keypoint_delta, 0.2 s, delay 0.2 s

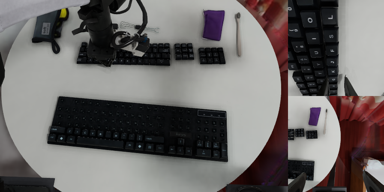R 349 240 243, -1 89 46, 100 3 -4, 92. L -110 511 349, -2 100 -2, -5 -2 -100, 25. Camera 535, -2 91 42, 100 2 0

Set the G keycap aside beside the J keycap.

R500500500 L500504500500501505500501496
